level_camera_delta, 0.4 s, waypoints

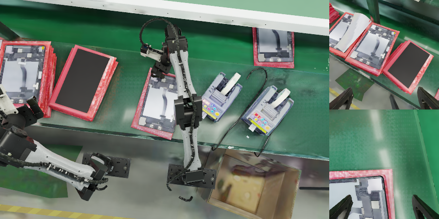R -32 1153 383, -44 90 -5, 35 23 91, 88. L -451 835 155, -27 71 65, 92 0 39, 93. Camera 1219, 0 99 17, 100 0 0

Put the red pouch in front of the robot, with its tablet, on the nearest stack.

R522516487494493497501 L500500500500499501500
